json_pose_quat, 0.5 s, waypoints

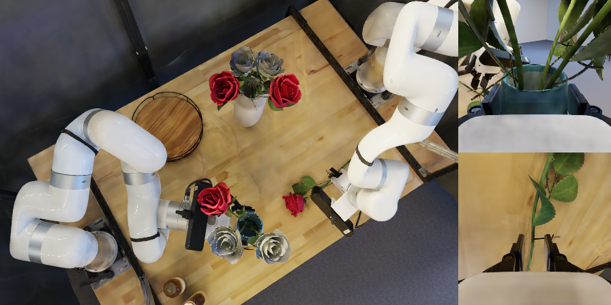R -221 -202 50, 42 -15 -89, 89 23 39, 27. L -204 123 183, -65 -76 -3, -76 65 0, 78. Camera -252 230 1258, 23 -15 -96, -55 -84 0
{"right": {"position": [-0.221, -0.202, 0.050], "rotation": [0.217, 0.617, 0.752, 0.079], "gripper": 0.027}, "left": {"position": [-0.204, 0.123, 0.183], "rotation": [0.633, 0.300, -0.653, 0.288], "gripper": 0.078}}

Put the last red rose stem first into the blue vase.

{"right": {"position": [-0.211, -0.200, 0.027], "rotation": [0.218, 0.617, 0.752, 0.079], "gripper": 0.028}, "left": {"gripper": 0.066}}
